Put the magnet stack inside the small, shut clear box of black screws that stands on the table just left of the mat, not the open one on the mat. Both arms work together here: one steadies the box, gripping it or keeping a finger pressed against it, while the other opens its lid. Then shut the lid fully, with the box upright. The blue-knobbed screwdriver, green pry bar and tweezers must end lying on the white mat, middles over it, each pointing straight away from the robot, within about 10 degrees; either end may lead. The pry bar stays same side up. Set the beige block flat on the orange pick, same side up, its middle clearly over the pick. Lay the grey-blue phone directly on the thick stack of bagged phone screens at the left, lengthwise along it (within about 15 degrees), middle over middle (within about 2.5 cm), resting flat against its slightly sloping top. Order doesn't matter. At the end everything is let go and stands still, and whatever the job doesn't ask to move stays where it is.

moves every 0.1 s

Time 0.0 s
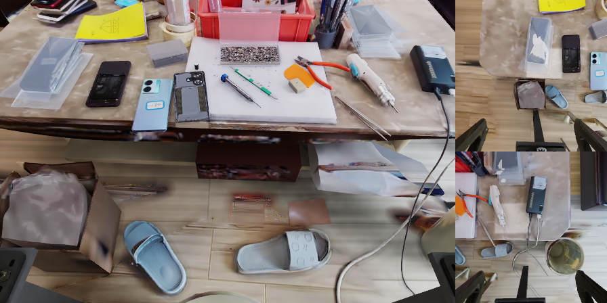C553 R617531339502588547600499497093 L393533340500590544600499502093

R487507503500498500494 L511510500
R474513506500495500494 L523519501498500500500
R464517509501493500500 L532526502
R475508509504496500500 L522513505
R477505511506498500494 L519511507504495500500
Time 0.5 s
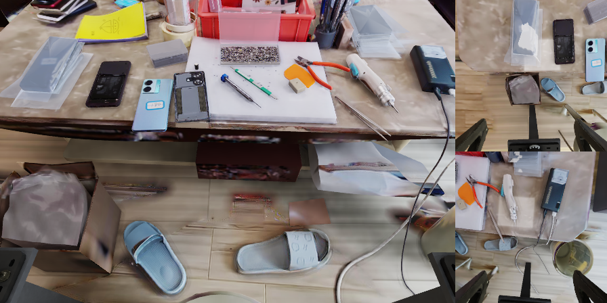C553 R607538340497590543600500507087 L403542339503593538600498498093

R475505512507498500494 L521512509504495500500
R466510513506496500500 L529519508503496500500
R475506512505498500500 L522513507503496500500
R476505513506499500493 L520513508504494500500
R474506515506498501493 L522514509504494500500
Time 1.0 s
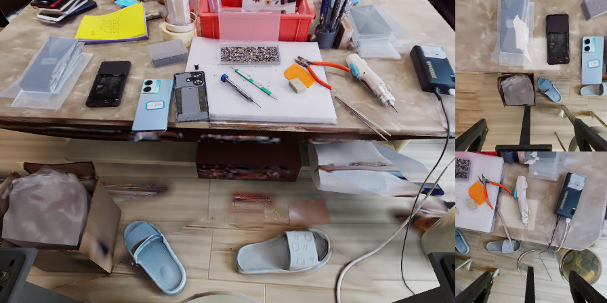C553 R595543343494589544599500515078 L413550340501593536600499499093

R466513515505496501500 L528521508503495500500
R475508513505498501500 L522514507503496499500
R475509515504498501493 L521515509503495499500
R472511517504498501493 L524518511502495499500
R463515517504496501500 L531525510501496500500
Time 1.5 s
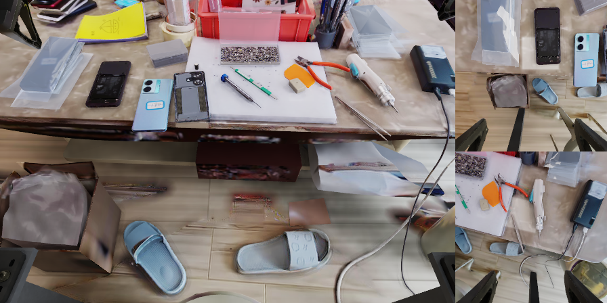C553 R585548345490589545598500522070 L422557340501593536600499500093

R472512514503497501500 L524520509501496500500
R473511515504498501493 L523519509501495499500
R471510517505498501493 L525519509502495499500
R463515517504496501500 L531525509501496500500
R471512514503497501500 L524520507501497500500
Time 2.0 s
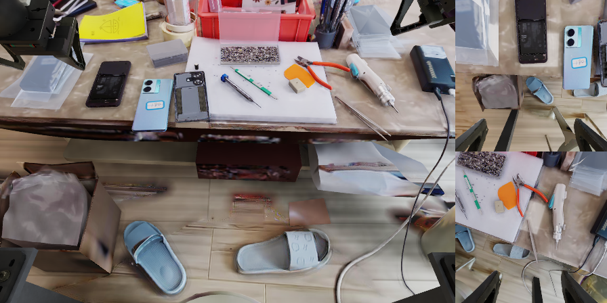C553 R570556348486589544595500531064 L436568340501595532600499499093

R472512515503497501494 L523520508501496499495
R470511516504497501494 L526520508501495499495
R462515516504495501500 L532525508500496500500
R470512513504496501500 L525521506
R471512514504497502493 L524521507501496500500
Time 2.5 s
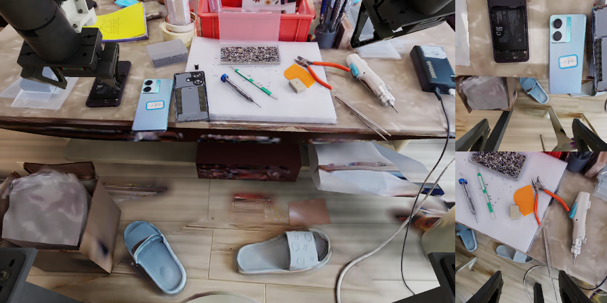C553 R558562351482589543592500538057 L446577341500596529600500500089

R469511515504497502493 L526520507502496499500
R461515516504495502500 L532526507501497500500
R469512514503496502500 L525521505
R468508515504496502493 L525520507500497499500
R465505517505496503493 L528518509501496498500
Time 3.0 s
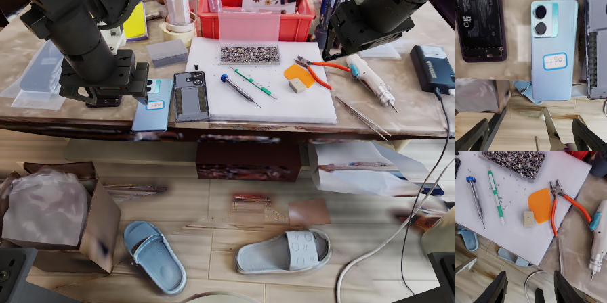C553 R548570353480589541589500545048 L455587341499596526600500501089

R456508518505494503500 L535523509501497499500
R464504516505496503500 L530516508
R465504517505496504494 L519506508503498498500
R463503518506495504494 L509495509504497498500
R455506520506494504500 L505493510504497498500
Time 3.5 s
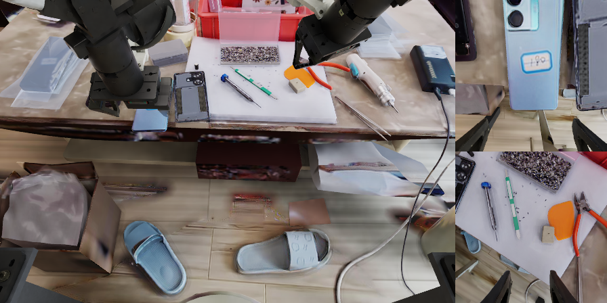C553 R536576356477589540586500551041 L463594341499597525600500501089

R464504515505495503500 L504493509503498499500
R464506514504494503493 L503494508503498499500
R462505515504494504493 L502495507
R456506518505493504500 L499499503
R462506513504493503500
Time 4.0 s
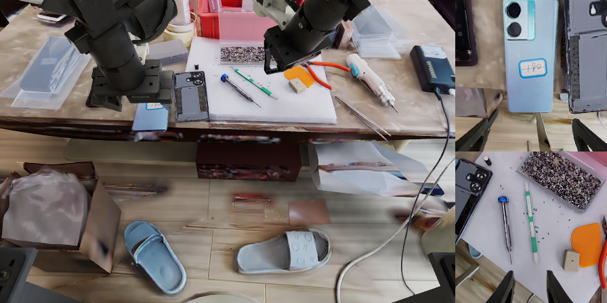C553 R523582360473588539582499557035 L464592343500596527600499503089

R467505510503494503493
R471502510503494503493
R471500511504495504500
R473501509503495503500
R476502507502495503500
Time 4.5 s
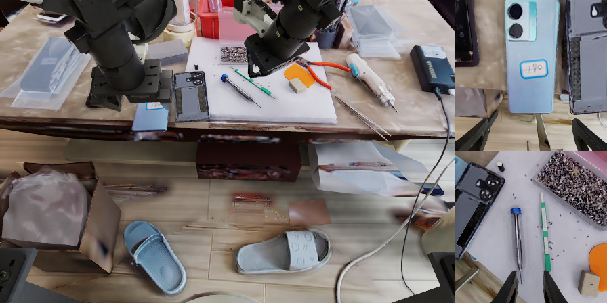C553 R517585362472588539580499560028 L464592343500596528600499503089

R478500507502495503500
R480500506502496503500
R481499506502496503500
R480500505502496503500
R480500505502496503500
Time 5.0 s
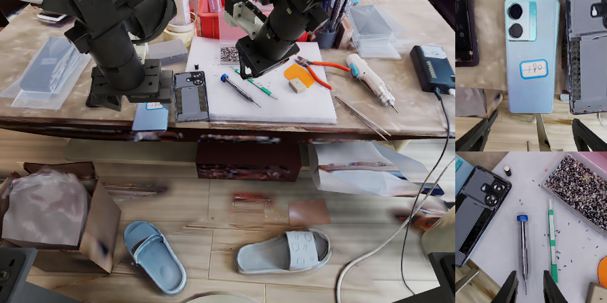C553 R513587363470587538578499562028 L464592343500596528600499503089

R483499504502497503500
R486498504502497503500
R488496504502497503500
R488496504502498503500
R489496504502498502500
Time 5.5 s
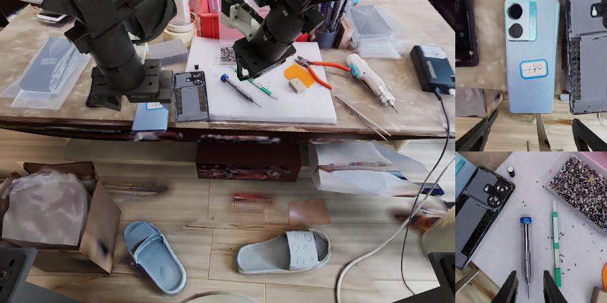C553 R511588363470587538577499563028 L464592343500596528600499503089

R489496504502498502500
R490497503502498502500
R494499501
R497500500
hold
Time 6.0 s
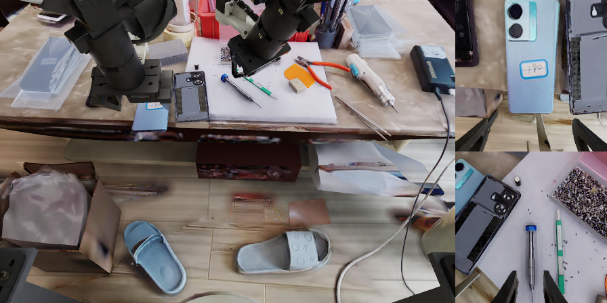C553 R508587364467586539576500565028 L464592343500596528600499503089

hold
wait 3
R498514504 L499514505500501500500
R496529508 L498527509500502500500
R497529507 L497527508
R500529504 L499526504
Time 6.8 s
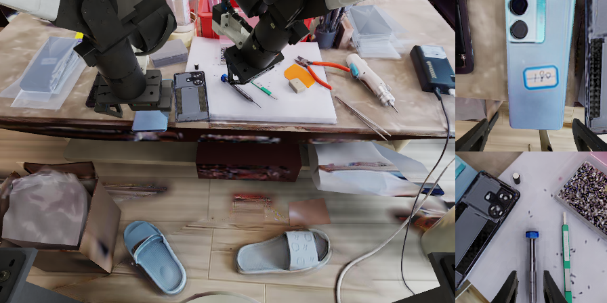C553 R507592365467586539576500565028 L462598345498596527600501504089

R503524502 L504520503501503499500
R504519501 L506515502501503498500
R505520500 L504514501
R506517499 L503508500
R507513498 L503504499
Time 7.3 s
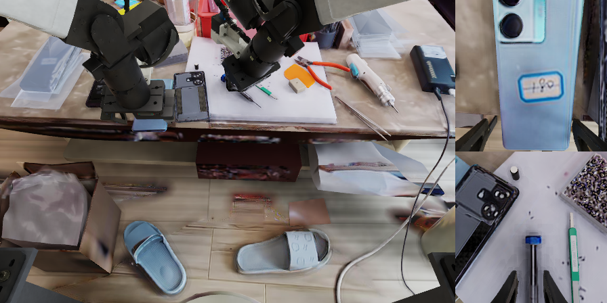C553 R506598366466585540576500565028 L462604346499596528600500502089

R507510498 L503501499
R507509497 L501502498
R508510497 L501502497
R508510497 L501502497
R507508497498500498472 L501502497499501500469
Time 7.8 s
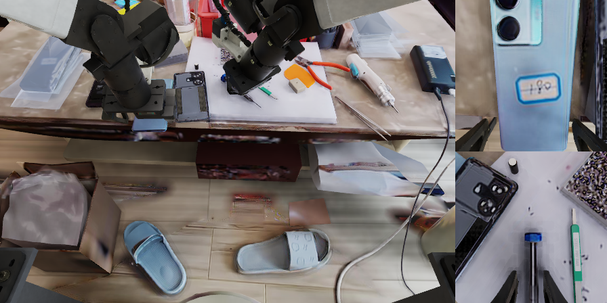C553 R506599366466585539576500565019 L463604346500596528600499502082

R504504499499500499472 L501501497499501500469
R504503498499500499490 L500501498499500500484
R504502499499500499493 L499501498499500500487
R503502499499500499493 L499501498499500500487
R503501499499500499493 L499501498499500500487
R503501499 L499500498
R503501499 L499500498
R503501498 L499500498
R503500499 L499500498
R502488500501500501493 L499498498
R501476501503500503493 L499496498
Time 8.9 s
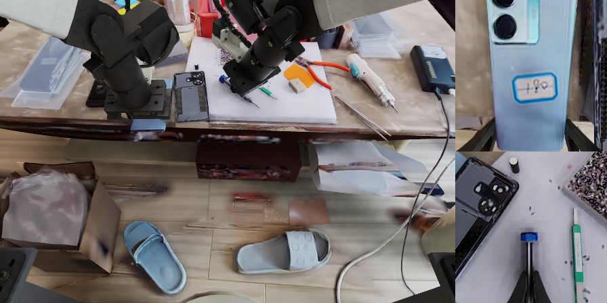C553 R506599366466585539575500566008 L463604346501596528600499502072

R500469501504500504493 L493495498
R499462502505500505493 L487495497
R496463504505500505493 L489483499503500498490
R494465505506500505493 L493473502505500496490
R493469505505500505493 L500466505507500494490
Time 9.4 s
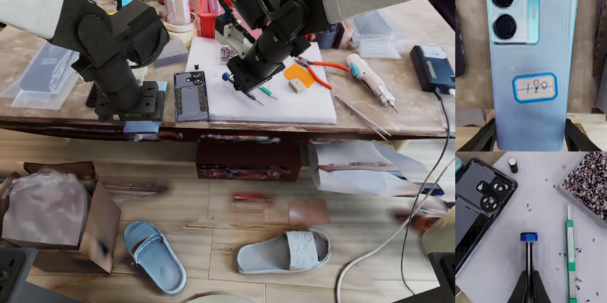C553 R508597365466586539575500566008 L460604344501596527600499501072

R493471505505500505493 L506461510509500493490
R493471505505500505493 L508465513510499493490
R492470506506500506493 L507466514511499493490
R493472506505500505493 L507468514510499494490
R493478505505500504493 L507467514510499494490
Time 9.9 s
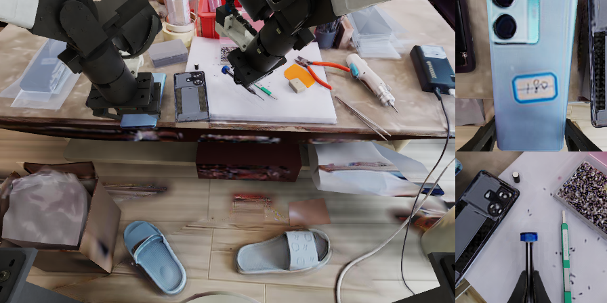C553 R507592365464584541575500566008 L460598344505596529600495500072

R494487504503500503494 L507467514511499494490
R496496503 L507467515511499493490
R498500503 L507466515511499493490
R498500502 L507467515511499493490
R498500502 L507470514510499494490
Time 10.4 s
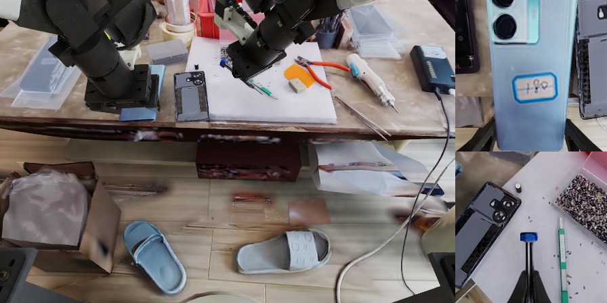C553 R507590366463583542575501566008 L461594344507595532600492500072

R498501502 L506473514509499495490
R499501501 L506475514509499495490
R499502501 L506476514509499495490
R500503500 L506476514509499495490
R500504500 L506476514509499495490
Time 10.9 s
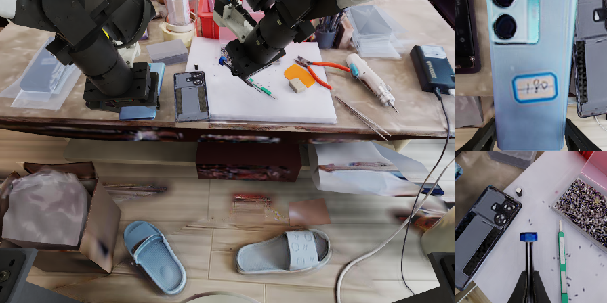C553 R506589367462582543575501566008 L461594344508594532600492500072

R501504500 L506477513508499496490
R501504499 L505483512507499497490
R500504499 L504489511506499498490
R500504499 L503493509504499499490
R501504499 L502495506
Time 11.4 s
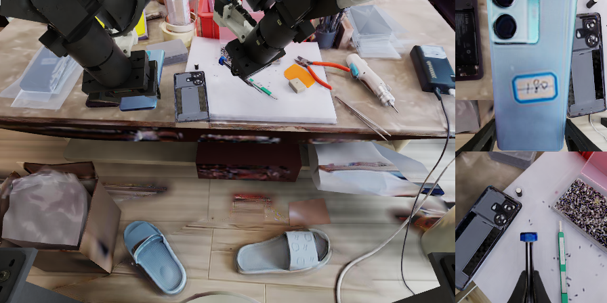C553 R506589367462582543575501566008 L462589347511592538599488500072

R501504500 L502496504
R501504499 L501499502
R501504499
R501504499
R501504499 L500502499
R501504499
R501504499
R501503499
R501503499
R501503499
R501503499
R501503499
R501502499
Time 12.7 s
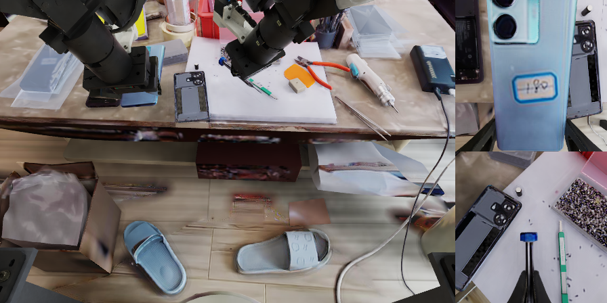C553 R506589367462582543575501566008 L462588348511591539599488500072

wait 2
R500501500499505499494 L486499504500501501490
R499501500499510499494 L472497510500501502490
R498501501498515499494 L460495513499502503490
R497498501499512499494 L469496507499503502490
R496493502500514500494 L470497502498506503490
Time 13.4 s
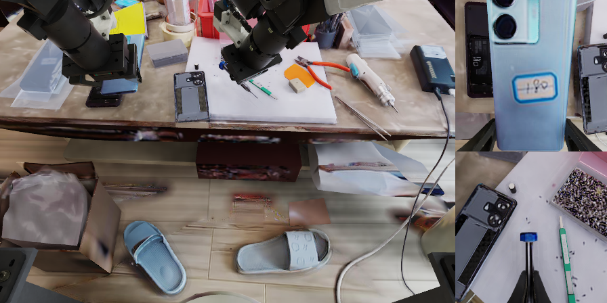C553 R506592367466583544581501559008 L452586354508591541599490504072

R499492503500515499494 L468500500497507503490
R499492504499518499494 L462501501496508504490
R500494502499514499494 L469501500497505503490
R501495500499515498494 L471501499497506503490
R502496500499516498494 L470503499497508503490
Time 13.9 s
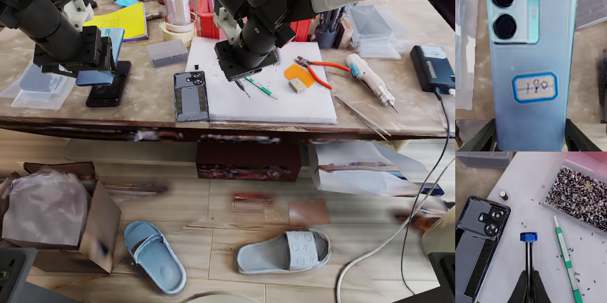C553 R504591367473584548589502546008 L439585359505591541600494501072

R500495502499518498494 L464503502497508503490
R501495501499514498494 L470503500497506502490
R503496500499515498494 L473503500497507502490
R505497499499516498494 L473503501497508501490
R503497500499518498494 L468503504497508501490
